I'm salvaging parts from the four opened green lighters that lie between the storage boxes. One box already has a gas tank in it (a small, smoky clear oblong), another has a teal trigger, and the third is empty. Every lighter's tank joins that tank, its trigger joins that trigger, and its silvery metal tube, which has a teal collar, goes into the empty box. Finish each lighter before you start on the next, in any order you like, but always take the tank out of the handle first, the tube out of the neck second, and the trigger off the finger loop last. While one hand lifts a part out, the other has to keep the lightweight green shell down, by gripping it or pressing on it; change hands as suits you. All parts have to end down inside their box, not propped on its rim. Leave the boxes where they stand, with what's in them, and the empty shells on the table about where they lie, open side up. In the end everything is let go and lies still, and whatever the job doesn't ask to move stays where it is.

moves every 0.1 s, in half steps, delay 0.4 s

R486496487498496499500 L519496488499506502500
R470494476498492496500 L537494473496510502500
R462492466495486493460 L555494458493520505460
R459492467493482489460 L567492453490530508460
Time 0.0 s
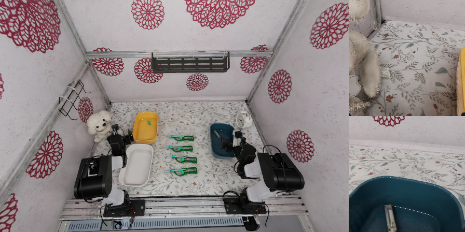C551 R582698368488515598599496513092 L414699377475531592596498527092

R464502467488480488460 L570500451485536510461
R460512465483476485468 L574512448482542510481
R455520462480472486477 L580518447480546511490
R452520460479468485493 L583524445477548512500
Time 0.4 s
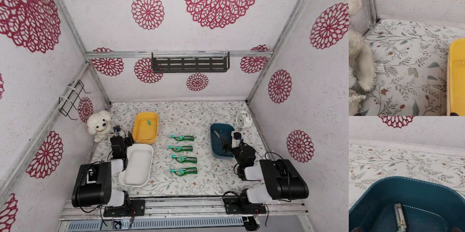C551 R577694365484514598598494517053 L419697372481531593598499521053

R449518461479466485500 L584526443474552513500
R448512462480466483500 L585526441474554513500
R445506463480464483500 L583530437473554514500
R445504463481462482500 L585528438474554513500
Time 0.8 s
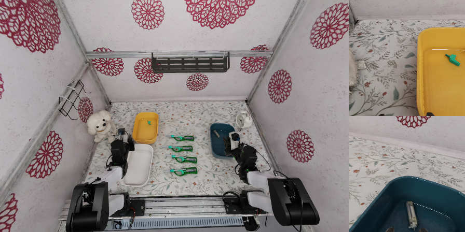C551 R572693360475520595595489528022 L430695365497535593600505502035

R445504459479460481500 L584522440474554513500
R444506453479458481500 L580514443477554512500
R440504448479454481500 L579504444479554513500
R437504445478452478500 L579502444480556511500
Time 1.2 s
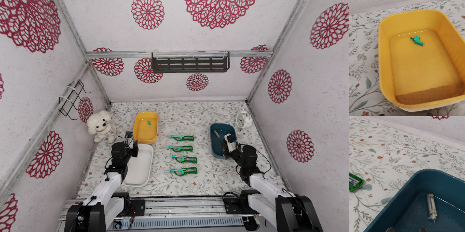C551 R566693355462529588589484543022 L441697357517545588597510477034

R437508442478450478500 L578502442480556511500
R436512439478448478500 L577502441480554511500
R440520437478448478500 L576502438482554510500
R441528438476448477500 L576500438482554510500
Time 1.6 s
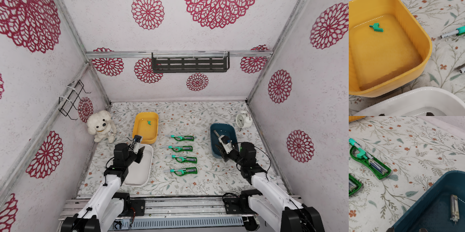C551 R558693349449541576576480561022 L453698350535555576587511452034

R443530439476448477500 L574506437482552510500
R445530440478448478500 L573508439481552509500
R447530441480448479500 L569514438482550510500
R448530439482448480500 L567514442483548509500
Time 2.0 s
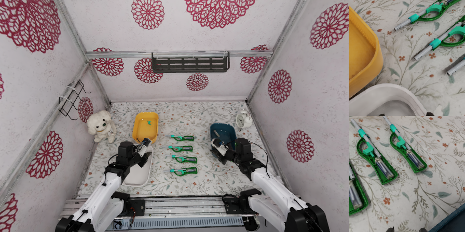C551 R549695342438554557557480580022 L464699342549564560571511431034

R447532441482448480500 L567522442483548509500
R448532442481450482500 L565524445484548507500
R464520458486464487500 L545516459489534503500
R471516462487470490500 L538514467492530502500
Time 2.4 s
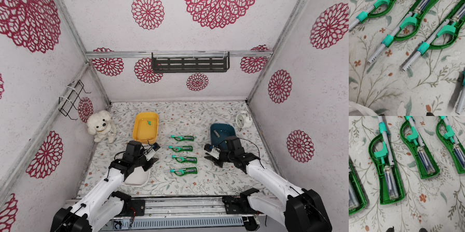C551 R541701334435567535532483593022 L475702333557572540551507414034

R472510465491474492500 L537512473493528500500
R469510466489474491500 L539518472493528500500
R473510470491478492500 L537512476494526499500
R484504479491486495500 L530498485500518496500
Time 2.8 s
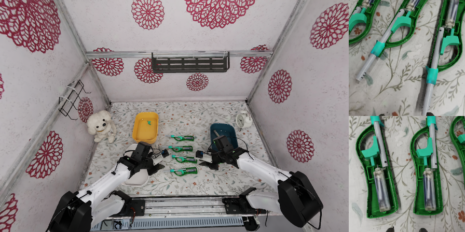C551 R534706328436575516511489599022 L482707326559577523534502406034

R487504483493488496500 L527496490501516494500
R487504483493488496500 L525496494501514494500
R485504482493488496500 L524500491499514495500
R487504483493488496500 L523502488498514496500
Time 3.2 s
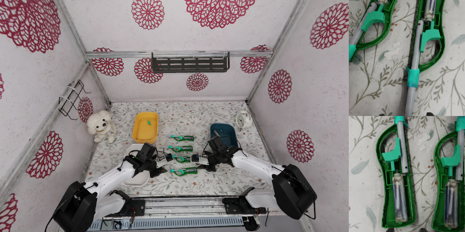C551 R530709324438578506500492600022 L486712322558580513524498403034

R487504483493490496500 L523500488498514496500
R486504485493490496500 L523502488498514496500
R489502487493490496500 L521498492499512495500
R493498491495494497500 L517494494500510493500
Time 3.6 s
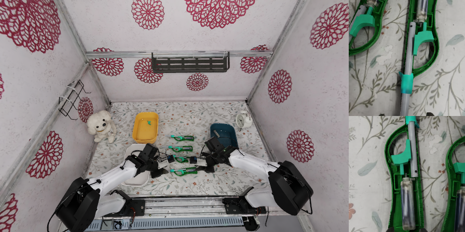C551 R528711322439579502495494600022 L488713321559580510520498402034

R497494494495496497500 L515490497501508494500
R498494492497496498500 L514490496501506494500
R498494492 L512490495499506495500
R498496492 L510490494499506495500
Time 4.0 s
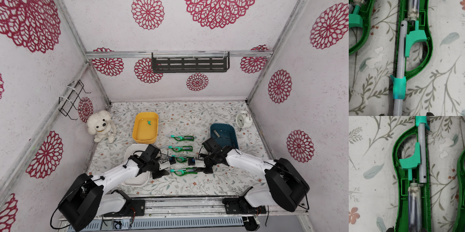C551 R527712321440580499491495599022 L489715320558581507517497401034

R499496495 L510492494498506496500
R498498496 L506494497
R500500496 L504496498
hold
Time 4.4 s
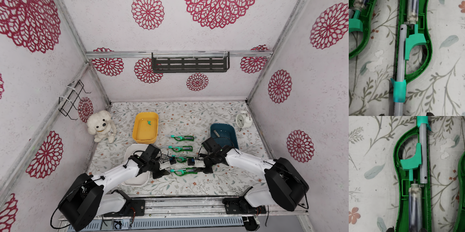C551 R527711321441581498490496599022 L490715320560580507515497401034

hold
hold
hold
hold
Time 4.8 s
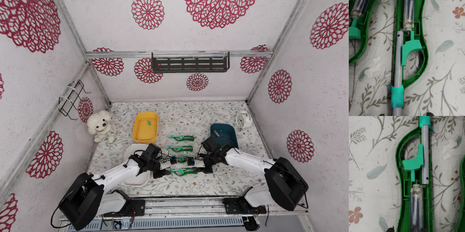C551 R527711321442581497490497599022 L491714320561579505513497401034

hold
hold
hold
R498502508 L504502509
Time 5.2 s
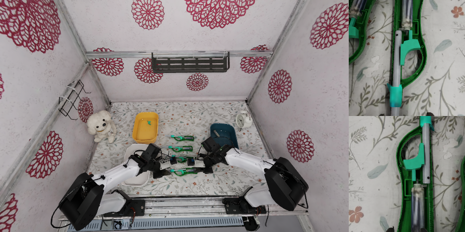C551 R527711321442581497490497599022 L491714320561579505513496401034

R498506515 L506504517
R497508521 L507506520
R498506524 L508504521
R499510522 L510512518
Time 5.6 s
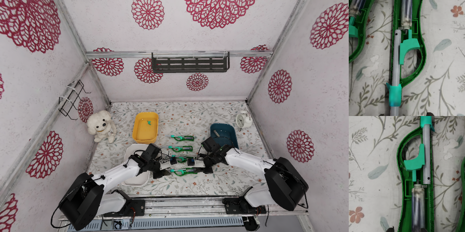C551 R527711320442581496489497599022 L491714320561579505513496401034

R499516518 L512522514505500496500
R499520513 L510528511505500496500
R501522510 L506532506
R504520505 L501530503
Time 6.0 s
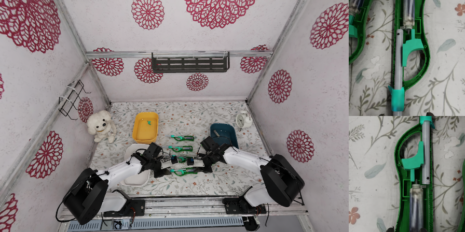C551 R527713322442581495489498599022 L492716321559581503512494401034

R506518501 L502526501
R507514500 L500520500
R507512500 L498518499
R508512498 L498514496
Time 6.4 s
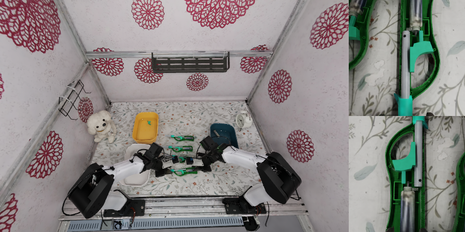C551 R526715324441581496488497599022 L493720323560580504512495401034

R510512499 L498512496
R508510498 L498510496
R504506500 L496512495
R500508500 L496512495
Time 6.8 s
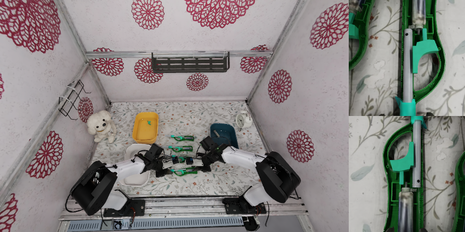C551 R525715324441580496488496599022 L493721323561579505512496401034

R500512500 L496510495
R500514500 L499504497
R500512500
R499508502
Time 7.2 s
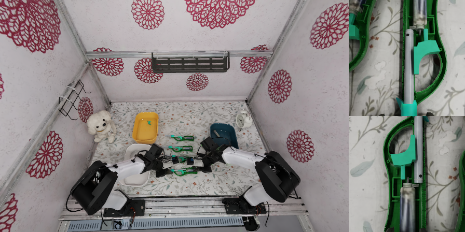C551 R526717324441581496489497599022 L493722323561579505512496401034

R499504502
R499502502500502500494 L498500499500500500474
R500500500500502500494 L498500499500500500474
L498500499500500500487
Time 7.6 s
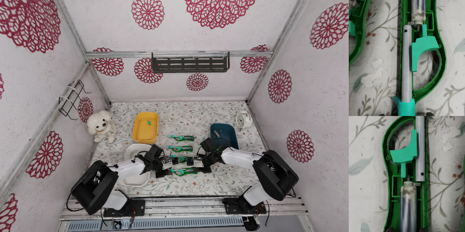C551 R527719323441581496489497599022 L493722323561579505512497401034

hold
hold
hold
R500500500500502500490 L500500500500500500505
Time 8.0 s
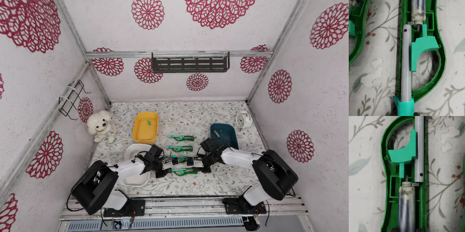C551 R526719324441581496489497599017 L493722323561579505512497401012

R499500502500500500490
R500500500500500500493
R500500500500500500493
R500500500500500500493
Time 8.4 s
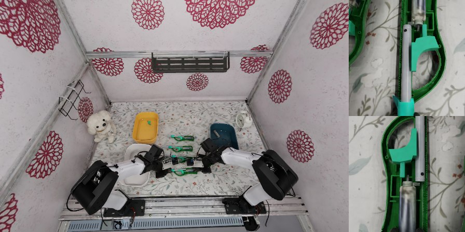C551 R527719324441581496489497599015 L493722323561579505512497401012

R502496501
R503492502
R505480503
R510470503
R509460505
R508456507
R503458506
R503464506
R503466506
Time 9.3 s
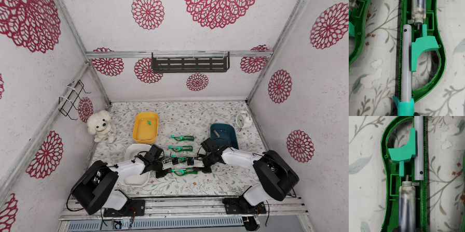C551 R528718323441581496491498600014 L493722323561579505512496401012

R503466506
R500464507
R499466506505496503490
R497472505502496504490
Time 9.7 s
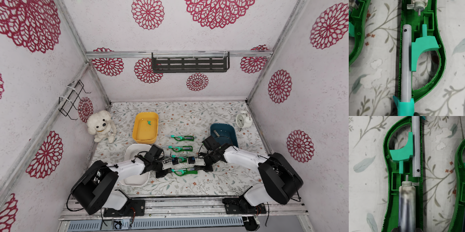C551 R529714324442581496491498600014 L493722323561579505512496401012

R497478505
R496480507
R494480506504498505490
R493480508504498505490
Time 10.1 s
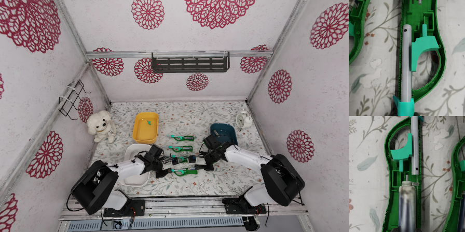C551 R529712324442581496491499600014 L493722323561579504512496401012

R494484506505498503490
R497488505
R499494502
hold
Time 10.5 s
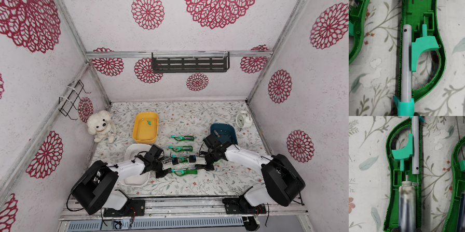C551 R529711324442581495490499600014 L493722323561579504512496401012

hold
hold
hold
R518488517500506500490
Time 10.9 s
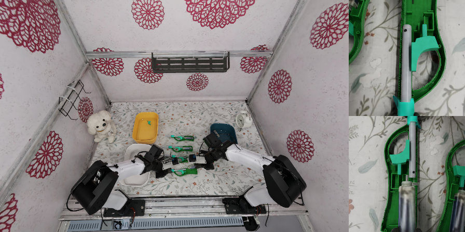C551 R529709325441581496489497599014 L493722323561579504512496401012

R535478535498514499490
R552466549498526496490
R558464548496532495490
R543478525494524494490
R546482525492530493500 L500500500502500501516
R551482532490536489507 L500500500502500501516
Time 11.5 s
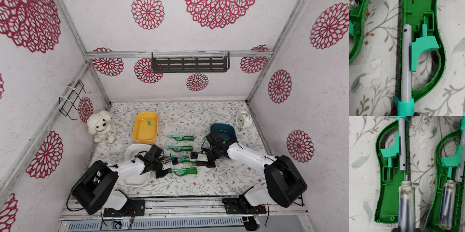C551 R533706330441580502497496600014 L493722323561579504512496401012

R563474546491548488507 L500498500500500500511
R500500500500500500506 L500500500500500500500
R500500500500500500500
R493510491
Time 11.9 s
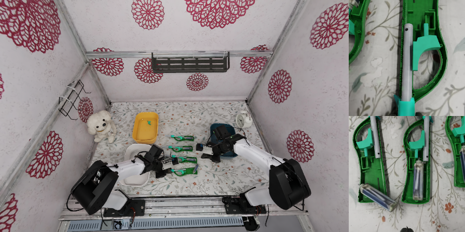C551 R540701336442581509512498599000 L493723323560580505513497401026

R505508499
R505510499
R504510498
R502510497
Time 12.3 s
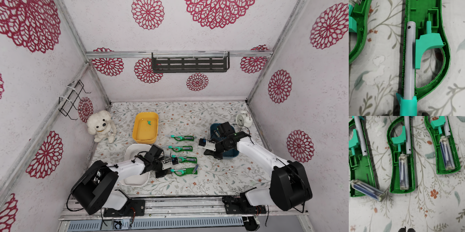C551 R542698339443581512517497598003 L492723323560580506513497401027

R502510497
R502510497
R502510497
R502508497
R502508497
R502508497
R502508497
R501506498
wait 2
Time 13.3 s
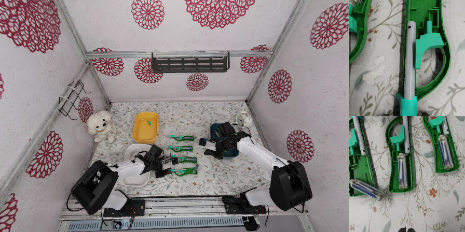C551 R542698339443581512518497598003 L492723323560580506513497401027

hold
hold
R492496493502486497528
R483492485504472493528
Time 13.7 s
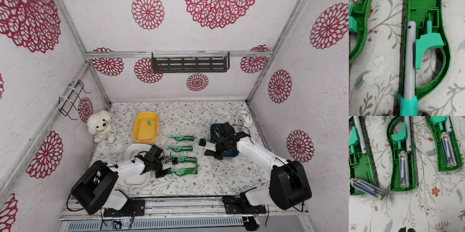C551 R542699338443581512518498598003 L492723323560580506513497401027

R478494482506458490516
R475492483509452489500
R480500483512448488500
R485508482510448487500
R487510483511448485500
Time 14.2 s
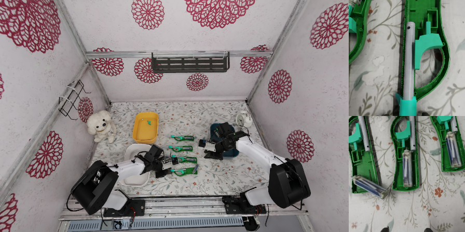C551 R541700337444583506509499600031 L493723323560580506513497401027

R488510486511448485500
R489510487513446486500
R492512486513446486500
R493514484511446485500
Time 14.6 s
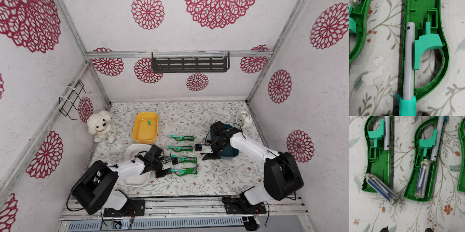C551 R537701335448585495485496599031 L493723323560580505513497401027

R493514484511446485500
R492514486508446486500
R494514487508446486500
R495514485508448486500
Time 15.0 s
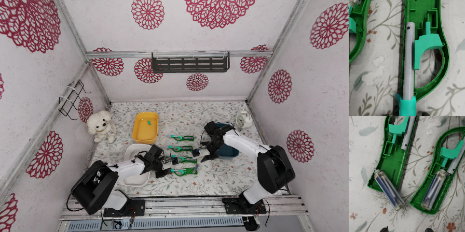C551 R535704332454588486460494592032 L493723323560580505513497401027

R497512485508454486500
R499508486507460488500
R502508489507466488500
R501508491504468489500
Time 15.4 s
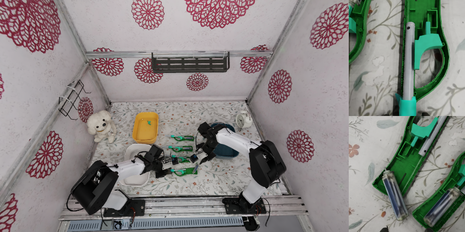C551 R532707331463590478438494578031 L493723323560580505513497401027

R499508490504470489500
R499508490504472489500
R502502492503480490500
R505498496502486492500
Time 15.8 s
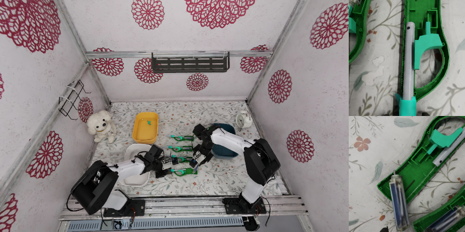C551 R531710329470592475425494566032 L493723323560580505513497401027

R505496499501492494500
R505496499501494494500
R506496497500494493500
R506496497500496493500
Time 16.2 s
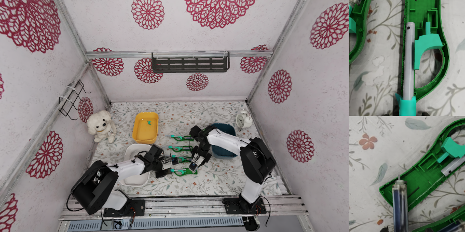C551 R530711328475593474419494559032 L493723323560580505513497401027

R505496496499496495500
R503498495
R502498497
hold
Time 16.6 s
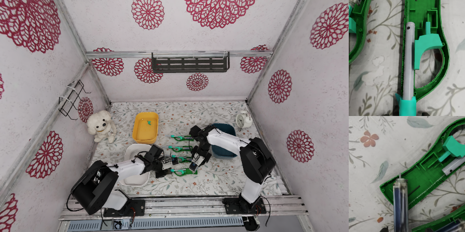C551 R531711329476594474418495558032 L493723323560580505513497401027

hold
hold
hold
R498510496 L500498500500502500500
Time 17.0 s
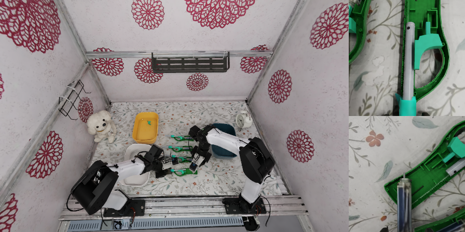C551 R531710328478594473418497556032 L493723323560580505513497401027

R495520488 L501498498498506499500
R494526487 L504498498499506497500
R496530486 L503498499
R497524494
R498520499 L500498504
R498516499 L500500504
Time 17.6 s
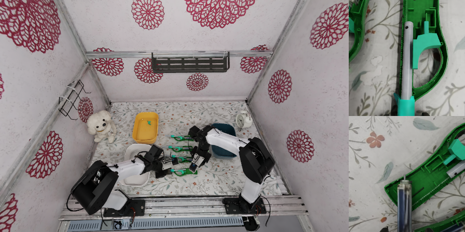C551 R531712327479594473417497555032 L493723323560580504512496401027

R498512499 L501500503
R501512498
R502510497
R502510497
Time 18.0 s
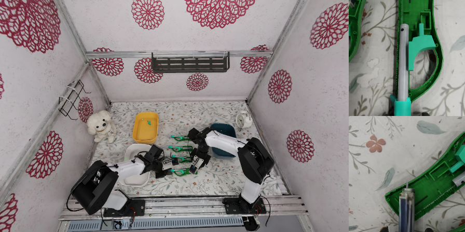C551 R530713326479594473416497555032 L493722322561579503510496401027

R501508498
R498508499
R497512501
R498514499
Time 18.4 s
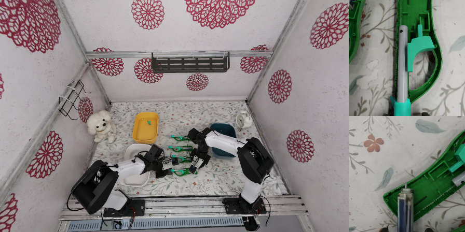C551 R530714326479594473417497555032 L493722322561579503509497400027

R498514499
R498510499
R498506499
R498504499501498503487 L500500500500500500481
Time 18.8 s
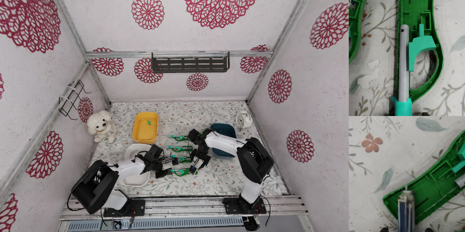C551 R530716326479594474417497556032 L493722323561579503510496401027

R499502497499498502487 L500500500500500500481
R499500497499498502492 L500500500500500500490
hold
hold
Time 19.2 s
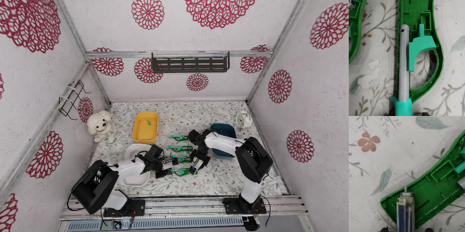C551 R530717326478594474418497556026 L493722323561579503510497401018

hold
R499500497500500500487 L500500500500500500505
R499498497500500500487
R499500497500500500490
